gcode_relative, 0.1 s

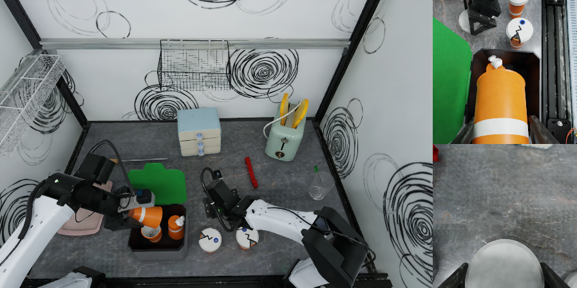R 278 -70 75, 59 22 -78, 32 -95 -3, 74. L 170 158 210, 5 -58 -82, -100 -6 -2, 54. Camera -132 -48 895, 63 -2 -77, -2 -100 1

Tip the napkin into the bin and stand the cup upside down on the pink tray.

T1 G91 G1 X1.0 Y0.2 Z-6.7 A-0.3 B-0.1 C0.1 S60.0
T2 G91 G1 X0.5 Y0.4 Z-0.9 A4.0 B0.1 C0.2 S30.0
